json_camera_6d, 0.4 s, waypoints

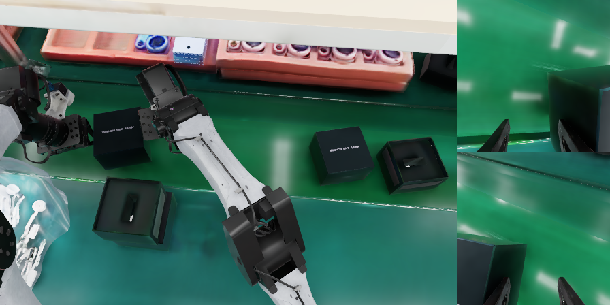R -164 -67 810, -37 -2 93, 91 -18 36, 51. L -332 -24 805, 25 17 95, 95 -22 -21, 52. Camera 769, 0 -46 -89
{"right": {"position": [-0.164, -0.067, 0.810], "rotation": [-0.158, -0.984, -0.086, 0.915, -0.179, 0.362], "gripper": 0.051}, "left": {"position": [-0.332, -0.024, 0.805], "rotation": [-0.171, -0.962, 0.214, 0.954, -0.216, -0.207], "gripper": 0.052}}

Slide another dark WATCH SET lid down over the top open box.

{"right": {"position": [-0.192, -0.061, 0.791], "rotation": [-0.179, -0.979, -0.092, 0.881, -0.202, 0.428], "gripper": 0.052}, "left": {"position": [-0.307, -0.040, 0.779], "rotation": [-0.148, -0.969, 0.197, 0.938, -0.200, -0.283], "gripper": 0.052}}
